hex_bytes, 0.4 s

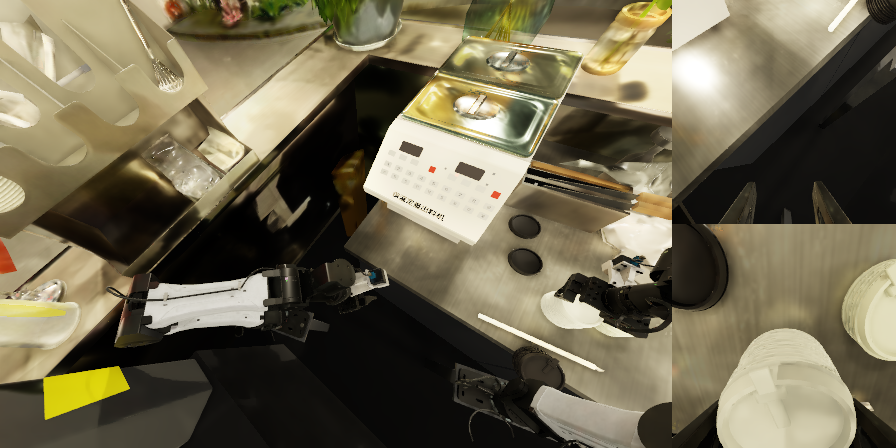R 499 636 68, 1 100 6, 79 3 -62, 88. L 0 600 112, 68 72 10, 14 0 -99, 42. Camera 729, -13 88 46, 99 15 0

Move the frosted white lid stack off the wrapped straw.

88379F80B7FE7FD7D02DB8008008008008008008D3
